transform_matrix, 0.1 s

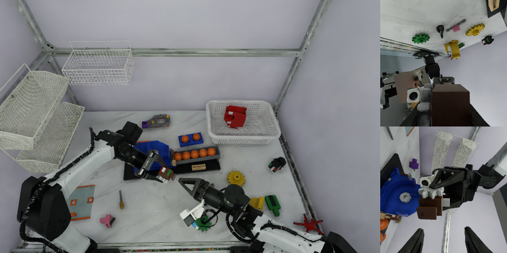R 198 -32 218, 48 88 0, -25 14 96, 51. L 239 41 203, -25 -80 -54, 85 -45 28, 49. Camera -120 -41 891, 65 -2 -76, -2 -100 1
right matrix: -0.842 -0.252 0.478 0.198 0.457 0.140 0.879 -0.032 -0.288 0.958 -0.002 0.218; gripper: 0.051
left matrix: 0.471 0.846 -0.251 0.239 0.385 -0.453 -0.804 0.041 -0.794 0.282 -0.539 0.203; gripper: 0.049

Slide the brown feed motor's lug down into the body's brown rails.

right matrix: -0.839 -0.255 0.480 0.198 0.460 0.137 0.877 -0.031 -0.289 0.957 0.002 0.221; gripper: 0.052
left matrix: 0.464 0.842 -0.277 0.228 0.325 -0.452 -0.831 0.037 -0.824 0.295 -0.483 0.221; gripper: 0.006
